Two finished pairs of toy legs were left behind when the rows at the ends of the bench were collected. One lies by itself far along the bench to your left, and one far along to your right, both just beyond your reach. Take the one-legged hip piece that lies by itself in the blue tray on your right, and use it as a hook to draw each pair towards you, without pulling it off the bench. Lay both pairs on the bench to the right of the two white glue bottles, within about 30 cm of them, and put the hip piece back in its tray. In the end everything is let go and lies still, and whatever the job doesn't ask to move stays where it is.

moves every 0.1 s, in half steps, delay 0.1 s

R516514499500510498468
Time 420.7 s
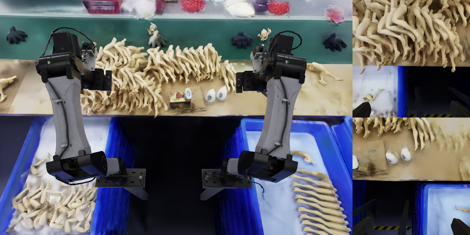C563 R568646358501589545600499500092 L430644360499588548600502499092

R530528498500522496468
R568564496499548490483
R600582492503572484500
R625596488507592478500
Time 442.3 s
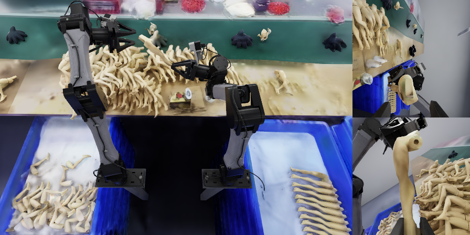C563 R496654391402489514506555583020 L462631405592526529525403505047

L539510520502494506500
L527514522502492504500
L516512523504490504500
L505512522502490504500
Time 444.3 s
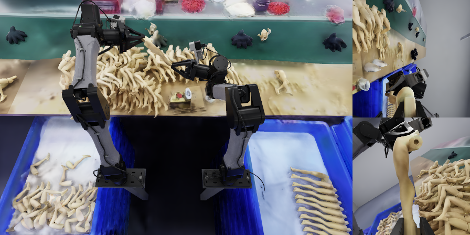C563 R497654391402489515507554584020 L470633407590528532528404506012

L500500502502502500490
hold
hold
hold
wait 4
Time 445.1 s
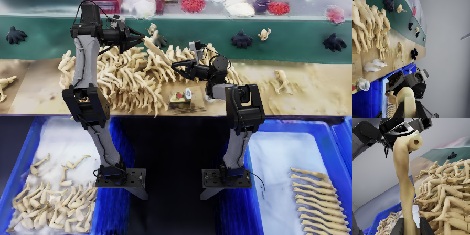C563 R497654391402489515507554584020 L470633407590528532528404506012

hold
R500502498500498500540
R500502498500498500540
R500500498500498500530
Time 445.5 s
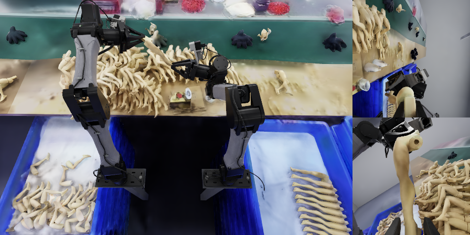C563 R497654391402489515507554584043 L470633407591528532528404505012

hold
hold
hold
hold
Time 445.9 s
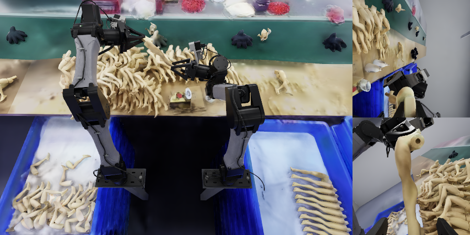C563 R496654390402489514506555584058 L470633407591528532528404504012

R516502499
R532504496
R570510496500504500500
R604518497498508498500
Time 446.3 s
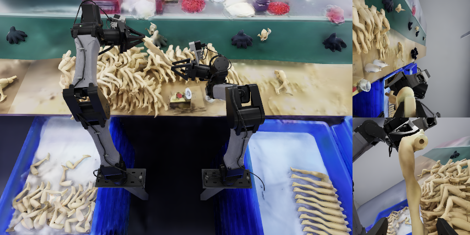C563 R498653390401489513505553585058 L470633407591528532528404504012

R635524513496520494500 L480498499498492498490
R646522527497528492500 L460498503498486500490
R649522539495538488500 L412498506498472502490
R653520546497546486500 L368490504498460504490
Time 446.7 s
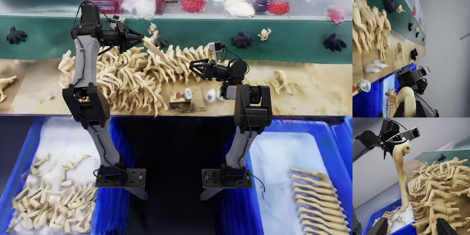C563 R519656394404491525516553583058 L468634408590528534527404506012

R656524550495552484500 L336484501500448506490
R658530552495558480500 L328482499503442508490
R662538560492562476500 L331486497503440508490
R668540561492566470500 L334486499503440510490
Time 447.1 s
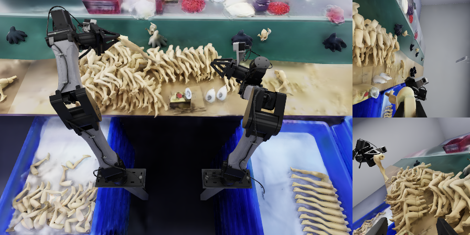C563 R544659401413498548540553575058 L441633410579528555524404515011

R672546553488566463500 L330488499503438510490
R673556545483564457500 L325488497503438510490
R675568535475560450500 L323492491503436510490
R674580529468556446500 L323490487505434510490
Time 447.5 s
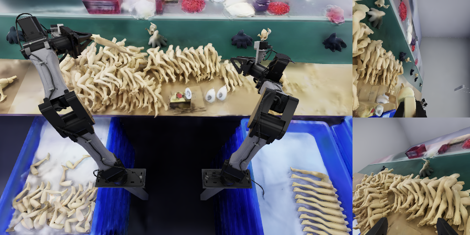C563 R570662410433511574569546556058 L414633409558530576520405522011

R678602519458550443500 L323492483505434510490
R677624509450548443500 L322488481507434510490
R676634497442542442500 L318488480509432511490
R676632487440538442500 L316498478507432512490
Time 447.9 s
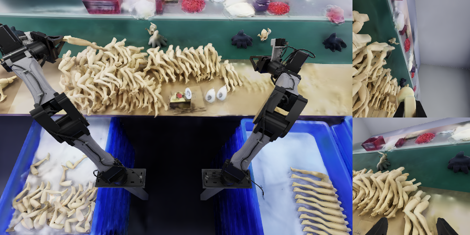C563 R597669416462535585591528529058 L386633407532530590514405527011

R675624479438532440500 L312510474507432510490
R674624469436530440500 L308520474507430510490
R668624461434526444500 L302540473505430508490
R661624456434524446500 L300556471504428506490
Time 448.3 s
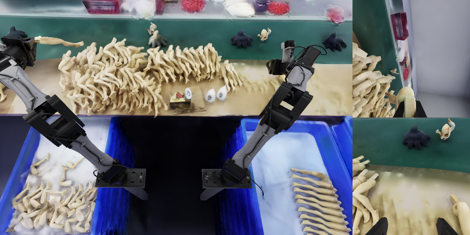C563 R623682418492561579600504507058 L361632402503527596510404526011

R629608452443518458500 L299562465504428506490
R597592450452514469500 L301560459507428508490
R557564456465508482500 L305560452507428510490
R534542466475504490500 L308560448509426511490
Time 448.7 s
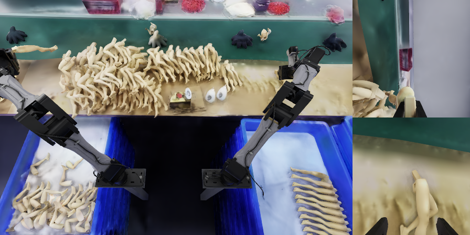C563 R641694415513576564599484499058 L334642397474526593501404528011

R520530473484502495500 L312560442509426515490
R517528477486500497500 L315556436511426519490
R515528479488500499500 L319554427511424521490
R513528481488500499500 L323548421514422525490
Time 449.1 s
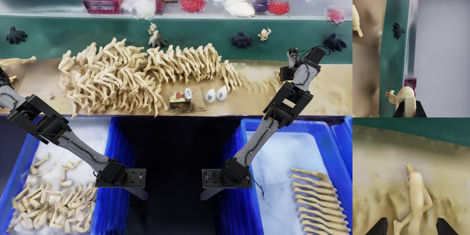C563 R643695414516578560598481499058 L309658391448526581494404527011

R511528483490502501500 L332538415516422527490
R507522488492502501500 L342534410516422531490
R503510492 L372516416516434529490
L401502424516444527490
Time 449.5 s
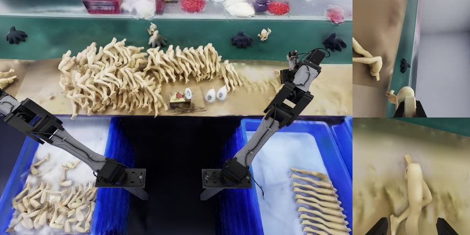C563 R644699412516581556598481499058 L287673382425521562491403523011

R500494502 L436478442513460521490
R500494502 L459458459511470521490
R500494502 L472454470509478517490
R500494502 L478462473507482516490
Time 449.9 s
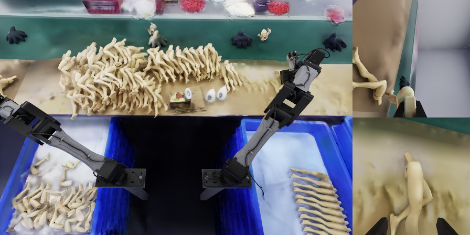C563 R644699411516581556598481499058 L280676377416516552492402519011

R500494502 L480468475505484514490
R500494502 L480472477505484512490
R500494502 L483478479505486510490
R500496502 L487486483503490508490
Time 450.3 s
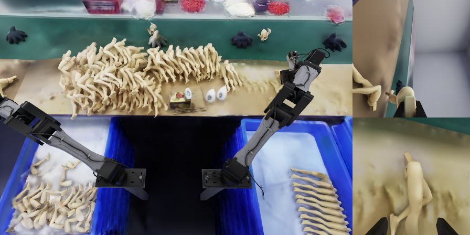C563 R644699411516581556598481499058 L278672375413512548496402517011

R500496502 L491500489500494504490
R500496502 L495508492
R500496502 L498512498
L500510502
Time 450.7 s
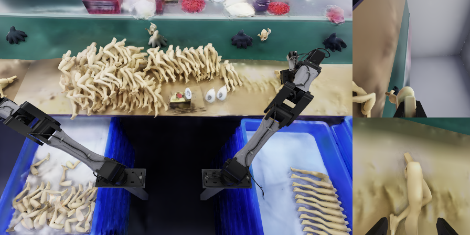C563 R644699411516581556598481499058 L277670373411508545498401516011

L502506504
L502504504
L502502504
L502502504
L502502502
L502502502
L502502504
L502502502
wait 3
R495494510 L488506503496494502490
R491494519 L472510504494488506490
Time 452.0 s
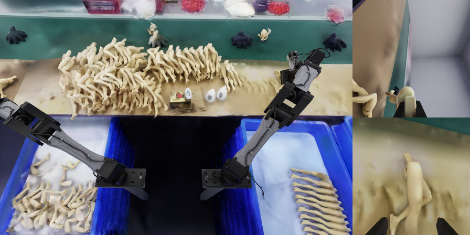C563 R644698412516581556598481499058 L276671373411509545498401516011

R486494539502500502500 L458524507489482509490
R475506554 L454546505482476507490
R477542554495500508500 L466568502478480501490
R483578541489502511500 L482578507478486493490
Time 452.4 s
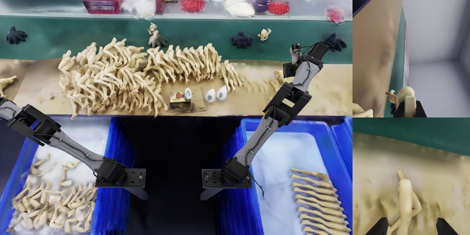C563 R646691419520576562597476499058 L269672373408503538504402518011

R505608516485506513500 L493580510479492491490
R524620498485508511500 L497572512481494491490
R525604488487508509500 L499558512484496493490
R521582487490506507500 L501548510486498493490
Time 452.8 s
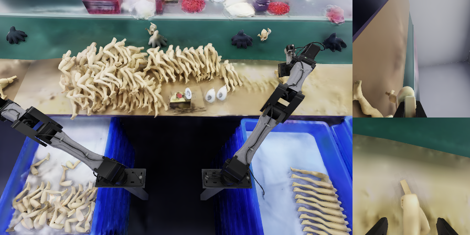C563 R646701424517578560598479500058 L268684374406509534500403525011

R521550487494506504500 L507530514490500497490
R517530491496506502500 L513518519492500499490
R512526495 L532512534494504498490
R506530496 L551512549494508498490
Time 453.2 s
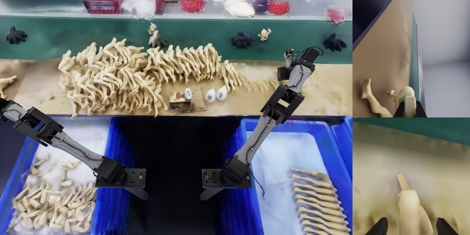C563 R648706423517580558598480499058 L268687375407512534498404528011

R504536494494504504500 L572510554496512498490
R503536492494504504500 L584476555498516504490
R502532494494504502500 L598474552496520502490
R502522494 L605476549498522502490
